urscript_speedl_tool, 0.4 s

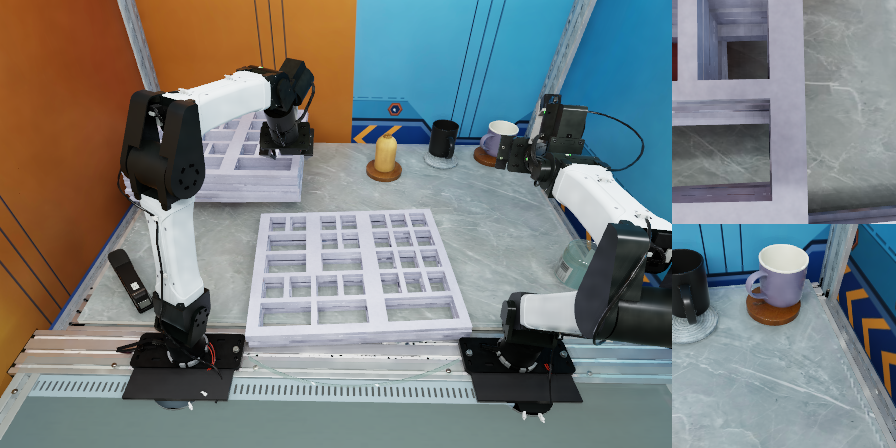R 409 434 715, 24 39 89, 97 -4 -24, 93. L -102 494 790, 2 87 49, 100 -1 -2, 70. Camera 676, 1 67 74, 100 -1 0

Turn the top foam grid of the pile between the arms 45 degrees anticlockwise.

speedl(in_tool([0.000, 0.000, 0.000, 0.00, 0.00, 0.00]), a=5) # right
rq_move(0) # right
speedl(in_tool([-0.092, 0.093, -0.056, 0.03, 0.00, -0.01]), a=5) # left
rq_move(61) # left
